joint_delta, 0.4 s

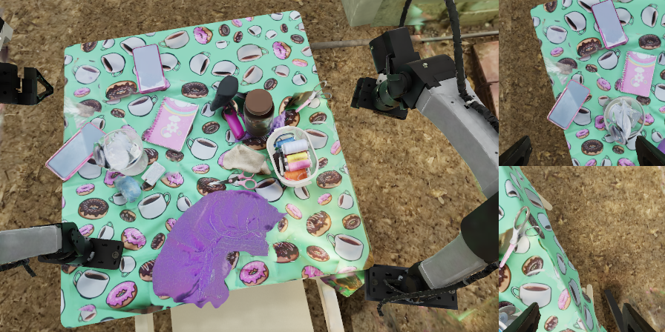R joints 22 105 91 -58 11 31, 397 -271 143, 37 -6 -93, -18 -98 -1, 75. L joints 13 78 97 -84 6 10, 278 442 289, 44 -1 -90, 0 -100 2, 93. Camera -17 -24 810, 33 4 -94, 10 -99 -1

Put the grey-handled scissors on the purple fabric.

R549650622501538605499
